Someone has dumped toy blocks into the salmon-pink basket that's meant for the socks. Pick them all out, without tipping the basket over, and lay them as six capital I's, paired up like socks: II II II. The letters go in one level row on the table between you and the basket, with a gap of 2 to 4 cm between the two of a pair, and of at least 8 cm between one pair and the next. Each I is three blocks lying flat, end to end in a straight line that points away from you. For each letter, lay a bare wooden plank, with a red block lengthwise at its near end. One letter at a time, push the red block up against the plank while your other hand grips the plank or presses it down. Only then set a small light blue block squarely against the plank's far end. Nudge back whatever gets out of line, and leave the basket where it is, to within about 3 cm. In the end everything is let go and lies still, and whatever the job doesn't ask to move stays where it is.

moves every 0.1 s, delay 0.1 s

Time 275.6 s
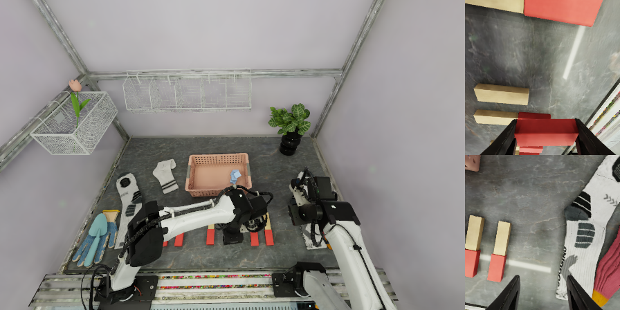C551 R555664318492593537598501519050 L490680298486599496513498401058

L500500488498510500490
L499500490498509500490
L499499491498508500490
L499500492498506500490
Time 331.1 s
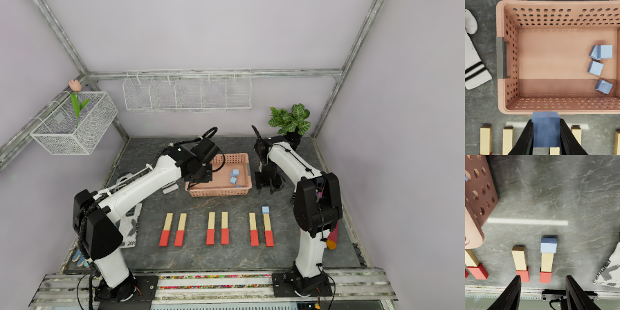C551 R530670344497598480600503500048 L468656346499591542600500502026

R492490519503499496500 L479497480499503497490
R491499521503499496500 L482506483500503497490
R488503524504499495500 L482515484500503497490
R481500536508499496500 L477524479499503497490
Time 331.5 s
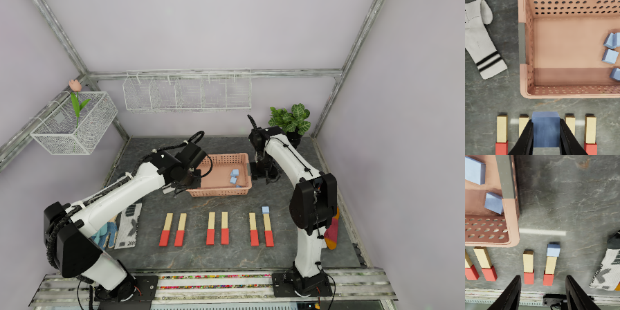C551 R525663351498599490600502503048 L459656339498591540600502501026

R485502529507499497500 L485513487501503496490
R485503528508500497500 L491515492502502495490
R483504531509500497500 L495521495503502495490
R476502541512500498500 L491532492502502496490
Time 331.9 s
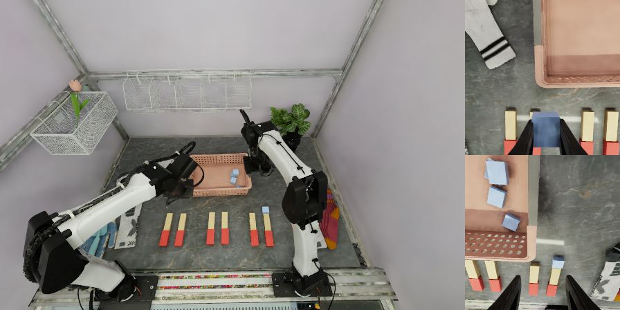C551 R519661359499600499600501506048 L452663333497592539600503501026

R481505533510500498500 L494523495502502496490
R480509532509500499500 L498519498503502494490
R478511534510501499500 L501518500505502493490
R471511542513500499500 L498524497504502494490
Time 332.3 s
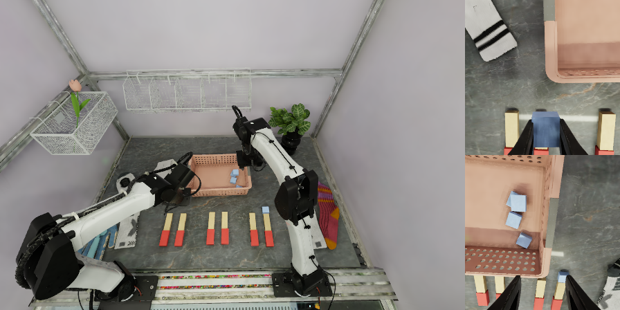C551 R513659366499600508600500508048 L448672330496593537600504500026

R478512532510500499500 L499517498503502495490
R482519527507501499500 L501512501503501495490
R487522525505502498500 L502509502504501494490
R487526526505502498500 L500512498503501495490
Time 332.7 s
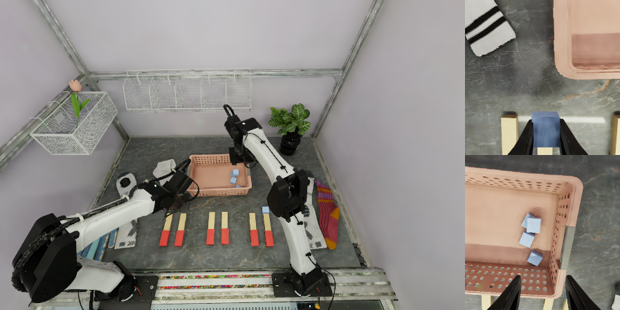C551 R505660374498598518599500510048 L447680328497592538600503500026

R486527525504502498500 L498513496502501496490
R490521518503501499500 L501505499502502496490
R493518516503502499500 L502500501503502495490
R496517514502502499500 L503497502502501495490
